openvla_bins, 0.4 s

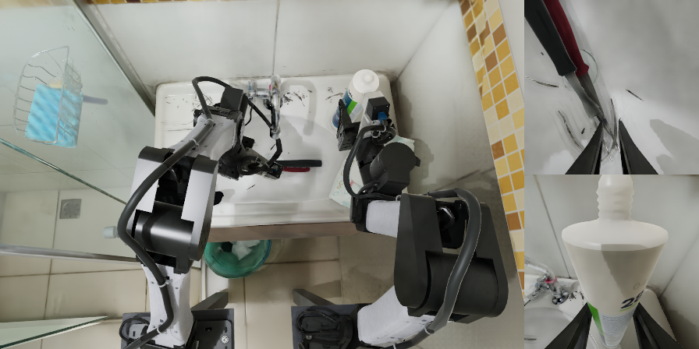R 190 -147 711, -16 -92 36, 99 -16 1, 48. L -51 -17 853, 15 32 94, -38 89 -24, 18. Camera 769, 1 -26 -97

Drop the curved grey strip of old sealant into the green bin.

128 128 129 127 129 128 209 130 132 139 129 126 119 47
